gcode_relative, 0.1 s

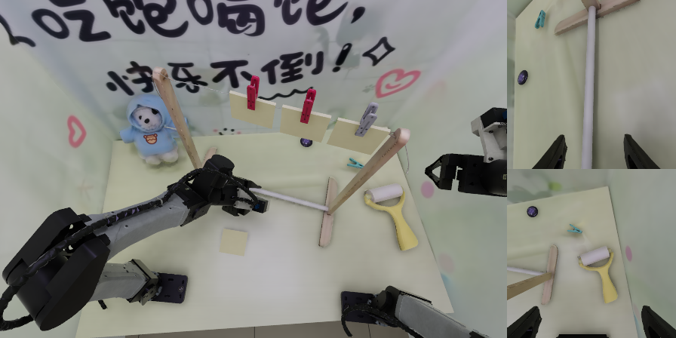R 272 -357 309, 45 1 -89, -1 -100 -1, 93. L 264 44 76, 25 -70 -67, -88 13 -45, 54. Camera 46 29 754, 41 4 -91, 9 -100 0

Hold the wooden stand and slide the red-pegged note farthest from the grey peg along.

T2 G91 G1 X0.0 Y-1.2 Z-6.9 A0.4 B0.6 C-0.3 S53.5
